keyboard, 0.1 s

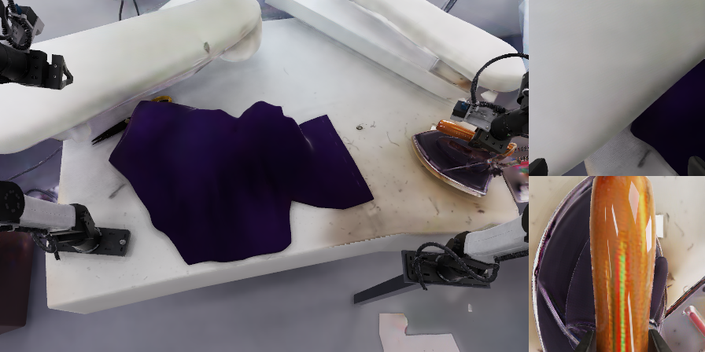R 554 753 461, -4 95 30, 52 -23 82, 35. L -465 579 506, 3 88 48, 99 2 -10, 94. Camera 899, 1 91 42, 100 -1 0

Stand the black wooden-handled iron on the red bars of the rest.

R> d7 w13 q2 x35
